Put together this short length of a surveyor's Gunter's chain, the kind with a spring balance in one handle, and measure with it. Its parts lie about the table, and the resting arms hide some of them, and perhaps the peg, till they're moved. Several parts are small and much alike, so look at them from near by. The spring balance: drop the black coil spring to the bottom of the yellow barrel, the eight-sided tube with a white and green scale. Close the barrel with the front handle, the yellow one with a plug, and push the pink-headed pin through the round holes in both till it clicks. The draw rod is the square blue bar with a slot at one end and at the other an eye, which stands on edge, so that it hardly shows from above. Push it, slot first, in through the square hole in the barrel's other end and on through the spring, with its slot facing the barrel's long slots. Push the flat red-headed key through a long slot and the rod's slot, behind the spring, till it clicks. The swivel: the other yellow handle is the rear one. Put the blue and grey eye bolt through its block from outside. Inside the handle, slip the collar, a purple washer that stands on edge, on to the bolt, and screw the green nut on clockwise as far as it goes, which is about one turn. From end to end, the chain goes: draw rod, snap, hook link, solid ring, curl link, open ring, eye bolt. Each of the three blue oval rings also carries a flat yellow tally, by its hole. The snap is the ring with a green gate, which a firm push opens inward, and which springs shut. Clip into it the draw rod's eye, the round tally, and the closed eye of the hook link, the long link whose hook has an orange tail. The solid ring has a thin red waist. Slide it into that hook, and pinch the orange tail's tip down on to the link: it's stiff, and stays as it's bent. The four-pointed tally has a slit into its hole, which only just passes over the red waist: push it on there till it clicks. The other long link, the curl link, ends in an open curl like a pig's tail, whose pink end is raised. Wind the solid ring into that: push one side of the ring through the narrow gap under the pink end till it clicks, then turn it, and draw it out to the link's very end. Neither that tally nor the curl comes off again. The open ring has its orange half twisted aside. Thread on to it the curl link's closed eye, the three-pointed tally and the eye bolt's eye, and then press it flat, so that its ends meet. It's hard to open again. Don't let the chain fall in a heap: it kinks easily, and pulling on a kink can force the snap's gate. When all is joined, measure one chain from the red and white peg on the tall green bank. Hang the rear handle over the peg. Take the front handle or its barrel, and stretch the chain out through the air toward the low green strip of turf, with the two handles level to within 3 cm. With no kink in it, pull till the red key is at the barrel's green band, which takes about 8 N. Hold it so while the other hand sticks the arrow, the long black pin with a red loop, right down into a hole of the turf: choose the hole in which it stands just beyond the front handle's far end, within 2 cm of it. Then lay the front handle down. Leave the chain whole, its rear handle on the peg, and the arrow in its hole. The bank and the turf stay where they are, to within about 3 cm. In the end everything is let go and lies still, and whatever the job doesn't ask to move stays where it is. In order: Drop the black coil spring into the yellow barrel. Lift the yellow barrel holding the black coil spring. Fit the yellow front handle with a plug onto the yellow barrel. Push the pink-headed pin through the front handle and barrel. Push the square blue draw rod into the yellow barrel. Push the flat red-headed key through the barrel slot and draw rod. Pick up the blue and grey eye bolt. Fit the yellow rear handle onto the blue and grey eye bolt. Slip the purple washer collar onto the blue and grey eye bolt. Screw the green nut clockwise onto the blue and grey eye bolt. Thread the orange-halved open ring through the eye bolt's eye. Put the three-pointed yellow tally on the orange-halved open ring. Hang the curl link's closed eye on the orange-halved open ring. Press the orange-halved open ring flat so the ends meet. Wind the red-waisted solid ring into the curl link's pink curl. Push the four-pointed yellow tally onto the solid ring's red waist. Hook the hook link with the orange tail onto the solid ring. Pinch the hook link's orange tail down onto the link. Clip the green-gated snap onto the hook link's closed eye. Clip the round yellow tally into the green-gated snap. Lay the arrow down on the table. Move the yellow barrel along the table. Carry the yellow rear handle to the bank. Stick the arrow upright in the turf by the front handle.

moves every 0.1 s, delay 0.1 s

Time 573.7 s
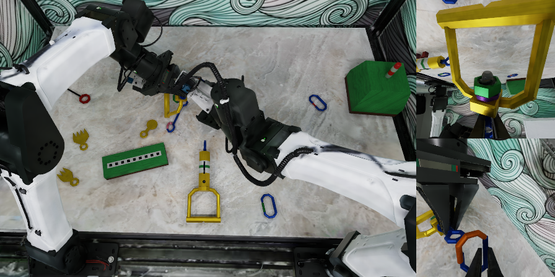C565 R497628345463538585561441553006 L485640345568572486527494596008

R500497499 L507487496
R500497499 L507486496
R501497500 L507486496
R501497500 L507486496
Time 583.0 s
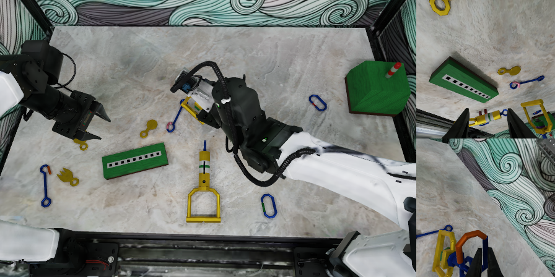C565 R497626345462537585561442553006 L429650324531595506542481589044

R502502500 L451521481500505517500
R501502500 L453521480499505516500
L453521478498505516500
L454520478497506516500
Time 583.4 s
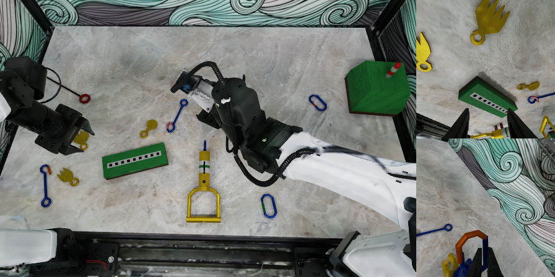C565 R497627345463537585561441553006 L417655317520598506547485587044

L456519478497506516500
L465515484497505513500
L469513486497505512500
L472511488497504510500
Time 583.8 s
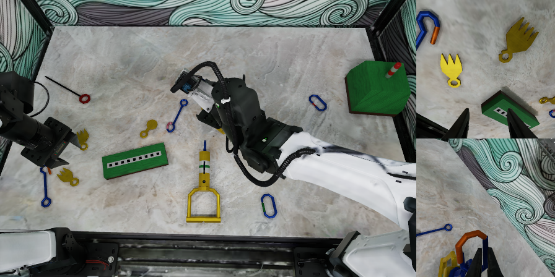C565 R497627345463537585561441553006 L411658312513599504551490585044

L473512486496503510500
L475510487496502509500
L477509489496502508500
L478508490496502508500
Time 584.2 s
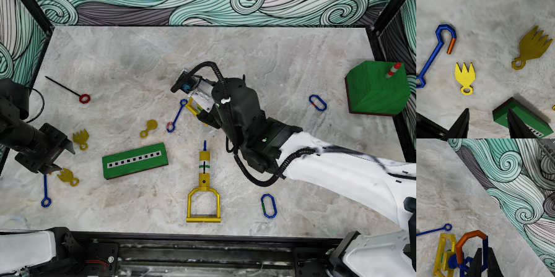C565 R497627345463537585562441552006 L406660309508600503554493584044

L480508490496501507500
L481509490496501507500
L481508490496501507500
L482507491497501507500
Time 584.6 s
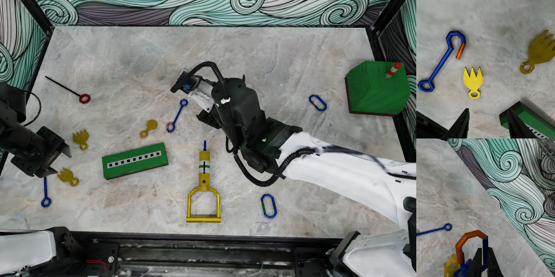C565 R497627345463537585561441553006 L404661308506600501555496583044

L484506493497500506500
L486505494497500505500
L487505495497500505500
L487505495497500505500
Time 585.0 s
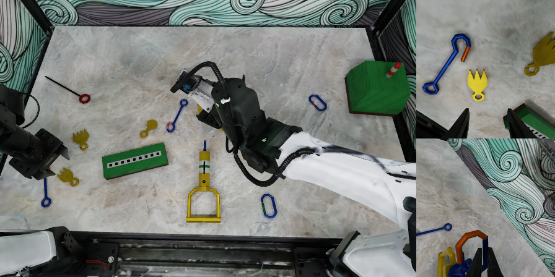C565 R497627345463537585561441553006 L403661307504600502556496583044

L487505495497499504500
L488505495497499504500
L488505495497499504500
L489505496497499504500
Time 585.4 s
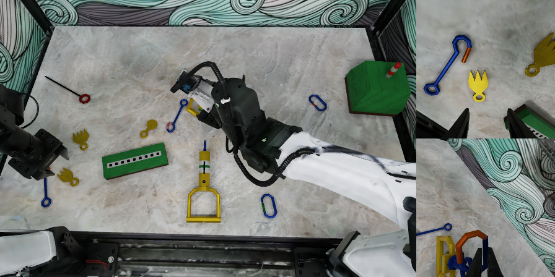C565 R497627345463537585561441553006 L403661307504600502556496583044

L489505495497499504500
L489505495497499504500
L489505495497499504500
L489504496497499504500
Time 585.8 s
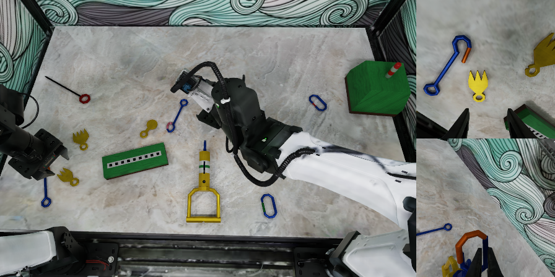C565 R497627345463537585561441553006 L403661307504600502556496583044

L489504496497499504500
L490504496497499504500
L492504496497500503500
L492504496497500503500
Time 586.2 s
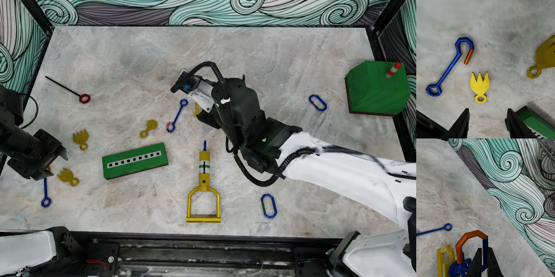C565 R497627345463537585561441553006 L402661307503600501556497583044

L492504497497499503500
L493504497497499503500
L493504497497499502500
L493504497497499502500
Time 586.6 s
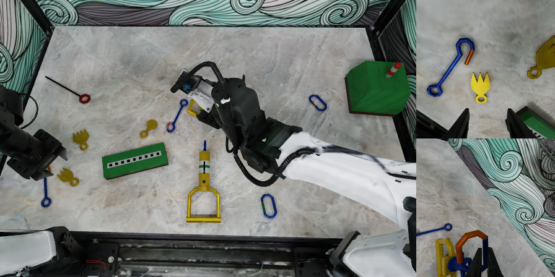C565 R497627345463537585561441553006 L402661307503600501556497583044

L493504497497499502500
L493504497497499502500
L493504497497499502500
L493504497497499502500
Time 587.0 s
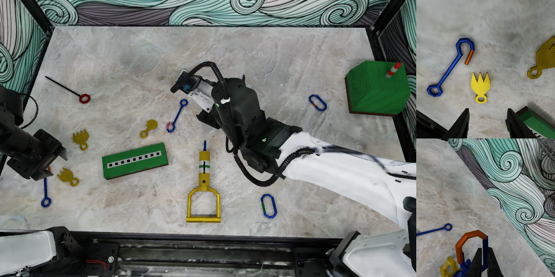C565 R497627345463537585561441553006 L401661306502600501556498583044

L494504497497500502500
L496503498
L498502499
hold
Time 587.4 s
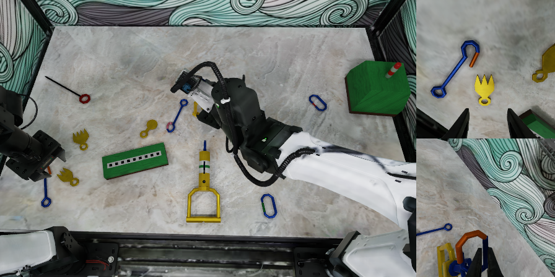C565 R497627345463537585561441553006 L400662306501600499556500583044

hold
hold
hold
hold
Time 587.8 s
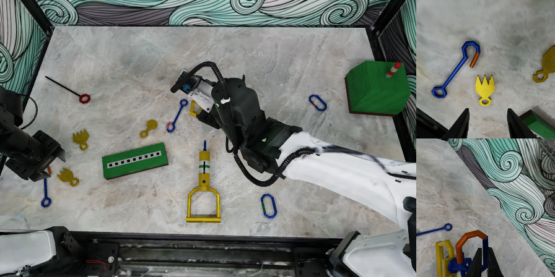C565 R497627345463537585561441553006 L400662306501600499556500583044

hold
hold
hold
hold
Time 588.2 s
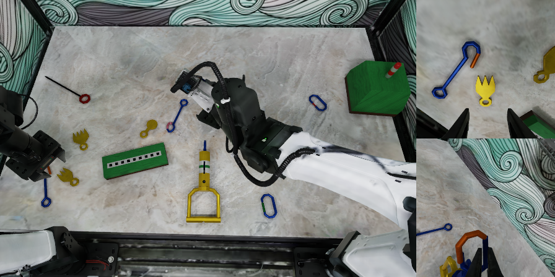C565 R497627345463537585561441553006 L400662306500600499556501583044

hold
hold
hold
hold
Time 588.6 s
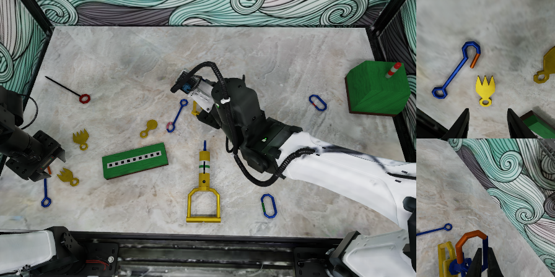C565 R497627345463537585561441553006 L400662306500600499556501583044

hold
hold
hold
hold
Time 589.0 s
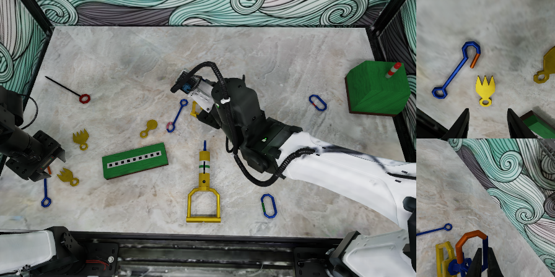C565 R497627345463537585561441553006 L400662306500600499556501583044

hold
hold
hold
hold
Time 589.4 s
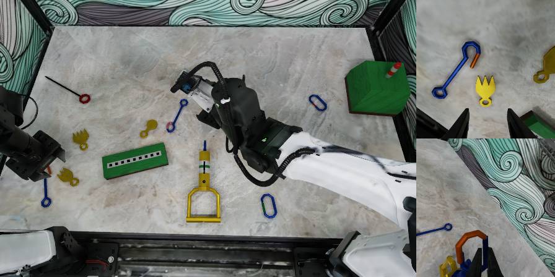C565 R497627345463537585561441553006 L400662306500600499556501583044

hold
hold
hold
hold
